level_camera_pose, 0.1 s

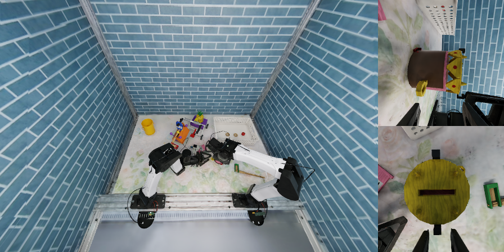R 219 746 368, 16 92 35, 89 2 -45, 29. L 146 795 392, 96 15 25, 14 -99 4, 53. Camera 864, 1 76 65, 100 -1 0
R555687342516592535589502455029 L537699348596515525514401504053

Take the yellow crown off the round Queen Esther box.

R554689342515593534590501457030 L537699348596515525514401504052
